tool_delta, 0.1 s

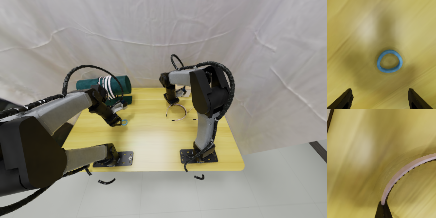R 67 539 398, 14 99 4, 49 -3 -87, 2. L -286 513 257, 7 99 9, 74 1 -68, 75. Camera 569, 1 83 55, 100 -1 0

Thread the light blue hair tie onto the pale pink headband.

R505501494500504501498 L499503501498499500499
